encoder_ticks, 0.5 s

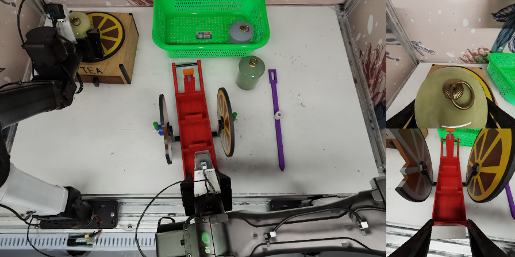R joints 99 94 60 -59 46 92, 85 -25 118, 71 7 -70, 12 -99 3, 56. L joints 1 96 45 34 0 -1, 481 318 164, 95 3 -32, 3 -100 0, 87. Camera -1 0 700, 34 0 -94, 0 -100 0
3169,3117,2733,1374,2572,3096,56,2064,3143,2555,2439,2047,2036,87

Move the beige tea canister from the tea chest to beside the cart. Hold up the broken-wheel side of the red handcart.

3162,3108,2727,1394,2573,3084,55,2067,3179,2571,2447,2046,2036,87
